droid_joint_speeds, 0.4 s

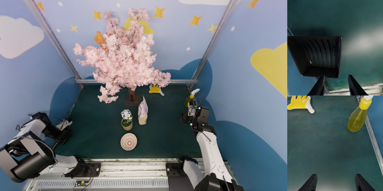R joints -16 59 40 -27 -8 -8, 298 -366 157, 69 -6 -72, -9 -100 0, 65. L joints 44 86 54 -52 -2 64, 183 492 71, 5 8 -100, -33 -94 -9, 40. Camera -45 -55 805, 63 -1 -78, 0 -100 1

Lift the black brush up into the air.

[0.00, 0.00, 0.00, 0.00, 0.00, 0.00, 0.30, 0.00, 0.07, -0.14, 0.22, 0.01, 0.02, 0.57]
